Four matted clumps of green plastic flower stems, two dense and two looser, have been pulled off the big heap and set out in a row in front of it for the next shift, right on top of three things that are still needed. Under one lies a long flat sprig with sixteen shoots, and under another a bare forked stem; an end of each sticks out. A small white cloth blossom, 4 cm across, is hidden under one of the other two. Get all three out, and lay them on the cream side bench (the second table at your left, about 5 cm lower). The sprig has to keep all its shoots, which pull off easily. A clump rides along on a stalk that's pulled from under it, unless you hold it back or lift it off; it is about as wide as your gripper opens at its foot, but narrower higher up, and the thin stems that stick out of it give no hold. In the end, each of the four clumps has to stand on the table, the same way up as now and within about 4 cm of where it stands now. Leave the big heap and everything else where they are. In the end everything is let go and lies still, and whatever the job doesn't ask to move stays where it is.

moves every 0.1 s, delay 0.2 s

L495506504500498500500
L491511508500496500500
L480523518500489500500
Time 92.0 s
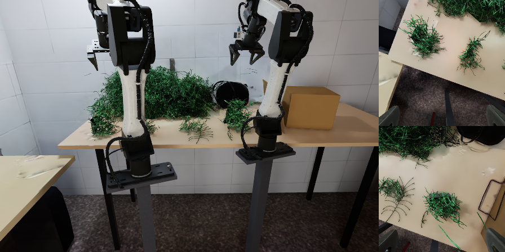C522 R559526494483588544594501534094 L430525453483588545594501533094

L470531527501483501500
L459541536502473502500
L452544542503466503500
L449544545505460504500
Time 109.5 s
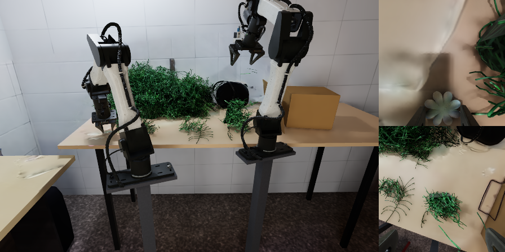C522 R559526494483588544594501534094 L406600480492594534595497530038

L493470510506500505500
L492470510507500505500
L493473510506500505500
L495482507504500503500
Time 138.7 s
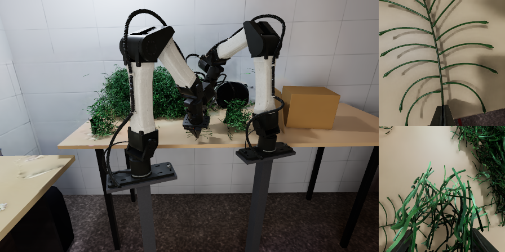C522 R512575502460591512529500596061 L510598458507593537597502475003

L505478506504500497500
L505478507504500496500
L506481507504500497500
L504488505503500498500
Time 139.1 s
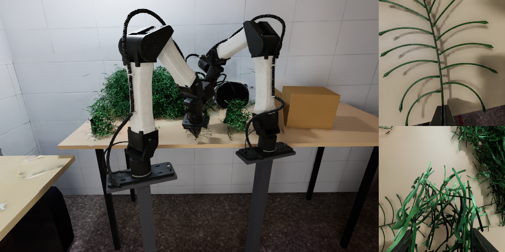C522 R512575502460591512529500596061 L510597458507593537597502475003

L501496502
hold
hold
hold
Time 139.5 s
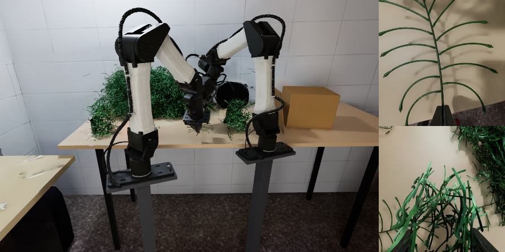C522 R512575502460591512529500596061 L511593460510591539597501475003

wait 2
L496497493
L492494486
L478484475500499500500
L463479465499497501500
L447473462497493502500
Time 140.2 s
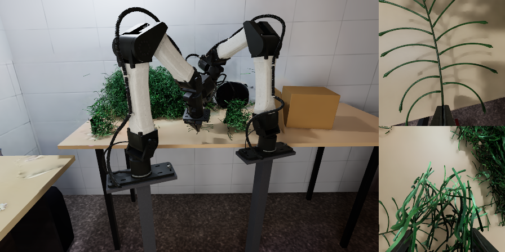C522 R513575502460591512529500596061 L511590459511591541597500475003

L437470465495489503500
R496506493 L428471471493484504500
R493512486 L426473472491484505500
R486525469 L428472476491483505500
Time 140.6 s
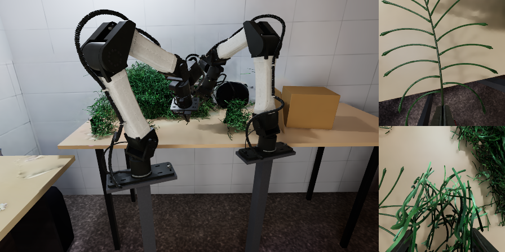C522 R513575502460591512529500596061 L498575451511588547598497482003

R477534455 L432468479493484503500
R477535461503501503500 L432472479493484502500
R479530478506503506500 L432476479492484501500
R485522498508505507500 L432484477493485500500
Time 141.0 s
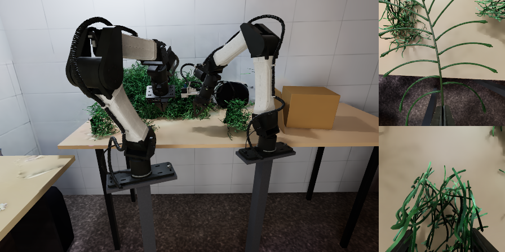C522 R509586489465593505526504596061 L473563448497589546600499508003

R488518507508505507500 L433490477494485499500
R490514508506504506500 L435501475495486498500
R492516505504502504500 L437506477497486498500
R495513502503501503500 L439514479498487497500
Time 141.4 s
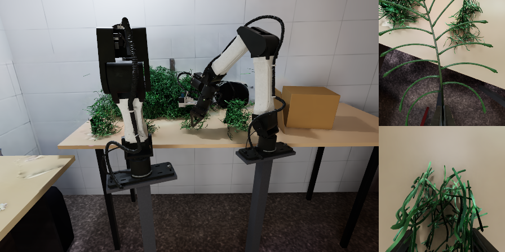C522 R506594486463592509528502596061 L446556441482590540593501538003

R496508500502501502500 L438520481499486497500
R497504499502501502533 L436526483501486498500
R497503499501501502533 L435531484502485499500
R498503498501501502519 L435537483503484500500
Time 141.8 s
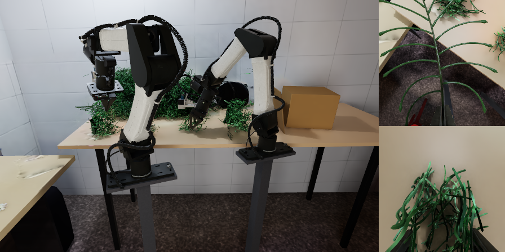C522 R506597487461591511529501596068 L424558430475592530579502561003

R498504498 L434540482503483500500
R499504497 L432541480504482501500
R499502498 L431541479504482502500
R499491500 L430542478504482503500
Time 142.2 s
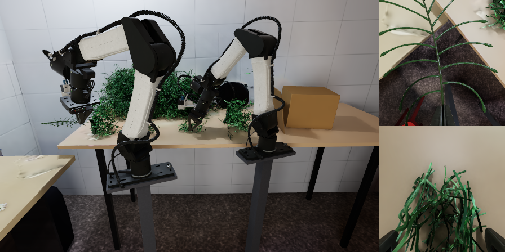C522 R505597487460591512530500595093 L404568422470593522562502579003

R500480501 L431542477504482503500
R506459500 L429541475503482504500
R511437500 L425537474503482505500
R523423502501513502500 L422536474503482507500
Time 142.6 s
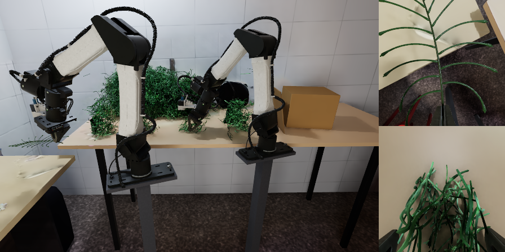C522 R505597486460591512530501595093 L385582413468594515544501590003

R536424500499527502500 L424539473502483507500
R548441497495539500500 L437548475502486506500
R551454497493546499500 L448554478501488505500
R548464498493549500500 L465550484501492504500
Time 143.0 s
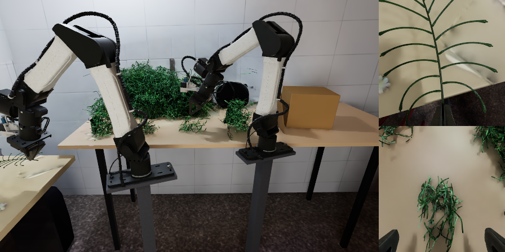C522 R508576487457588521542499591093 L364595405465593510528500596003

R547468500494552501500 L475543489501495504500
R547471502495553502500 L482530493501497505500
R546474504497554502500 L486524495501498504500
R547477504498554502500 L490519495501498503500
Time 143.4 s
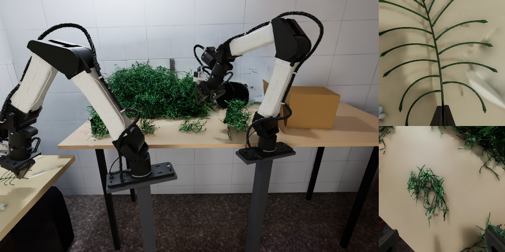C522 R520566486467589532577505564093 L355609401464593508521500598003

R547479503498554502500 L495517495
R548480503499554503500 L497514495500498501520
R549481503499555503500 L498513494500498500520
R551483502500555502500 L500514494500499499512
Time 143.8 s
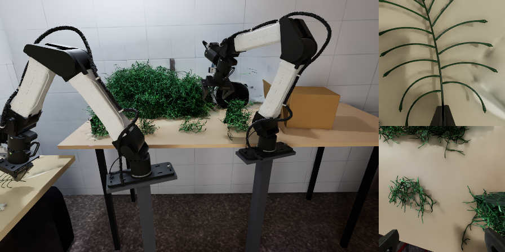C522 R530562487483590541598509520093 L353611402460591508520500598006

R551484501500554501500 L501515495
R554484500499554501500 L502514495
R556485499499554501500 L502510497
R558487497498551500500 L502504499
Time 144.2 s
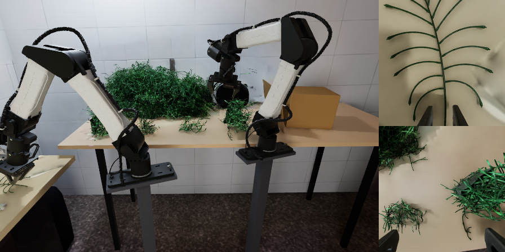C522 R540559488500590544594515470093 L352612401460591508519500598022

R557489495497547499500 L502502500
R551489494497537498500 L502502501
R544488493497529497500 L503502501
R531490492497518496500 L503502500
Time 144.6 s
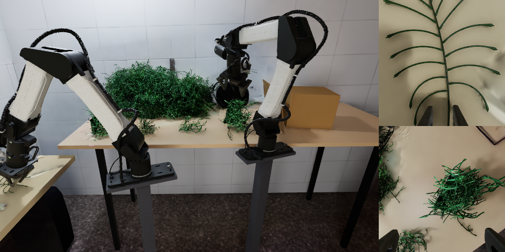C522 R554557490515591539568519429093 L351614400460591507519500598022

R522492491497510495500 L503502500
R516494491496505495500 L503502500
R514494492497504495500 L503502500
R514493493497503495500 L503502500
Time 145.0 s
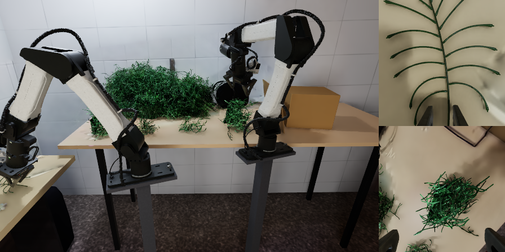C522 R560556490521591535554519418093 L351614400460591507519500598022

R514493493497503495500 L503502500
R512494494497502495500 L502502500
R509498494497501496500 L502501500
R505500495498500498500
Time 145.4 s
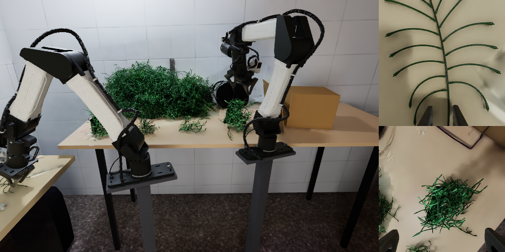C522 R562554490523591534553518417093 L352614400460591507519500598022

R502500497
hold
hold
hold
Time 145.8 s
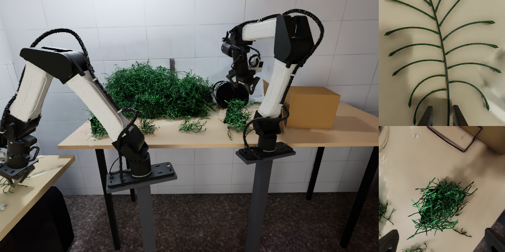C522 R564554488526591532552515416093 L352614400460591507519500598022

hold
L501492500
L501484500
R499506503 L503469501
R498513506500501500500 L503454503
R497527508500502500500 L512434510501504504500
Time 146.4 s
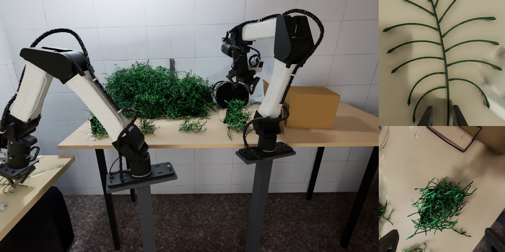C522 R564554488526591532552514416093 L353615400462592507519500598022

R496541510500504500500 L521421518501507506500
R495549511501505501500 L540429527501510505500
R494548513503505502500 L560447536501513502500
R494541513505504502500 L573468540500515498500
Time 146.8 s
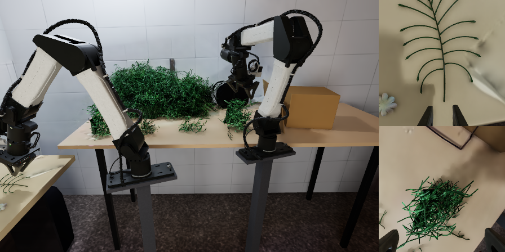C522 R564562488528592528552510415093 L358599401460592508521501598022

R494535513505503502500 L576477539500515498500
R494528511505502502500 L573479538501515500506
R495524509505502502500 L571480537501515501506
R496520507504501502500 L571483535501515501505
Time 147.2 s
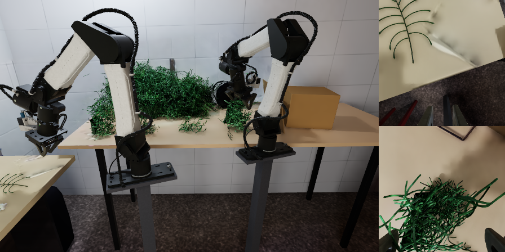C522 R563573489528592527549511414093 L380590413463592514536501593023

R497518505503501501500 L571486533501514501500
R497514505 L572489530501514500500
R497511504 L572490528501513500500
R497509503 L572491526500513500500
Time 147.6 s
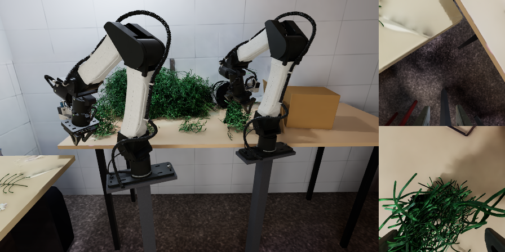C522 R563578490527592529549512414093 L404586425467592522556500583029

R498508502 L573493524500512500500
R498508501 L572495521500511500506
R499508501 L570496519500509500506
R499507500501501500495 L568496517500508501505
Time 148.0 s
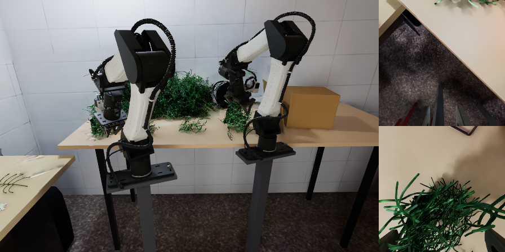C522 R563578491527592529548513414093 L429584437473591530574500567030

R499504501501501500495 L566494518501507501500
R499501501501501501490 L564493520502507502500
R499500501500500500490 L563491524503506502500
R499500500500500500490 L564486529505506501500
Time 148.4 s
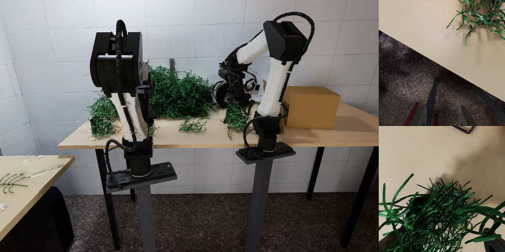C522 R563580491528591529547514413087 L455586443481593532588501548036

R500500499500499500490 L566484532507507500500
R500491500500499500490 L568484534508507499505
R499482499500499500490 L570485535508508499505
R504467501500499501490 L573485537509508498505
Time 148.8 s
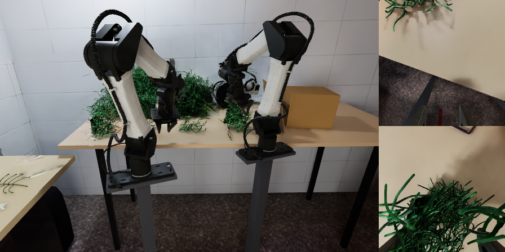C522 R563580491528591530547514413075 L478587448485594531595505532037

R510453503500499501490 L575486537509509498500
R526452504499499501490 L577487536508509497500
R542457503498498501490 L578489535507509497500
R541469498496497500490 L578491534507509497500
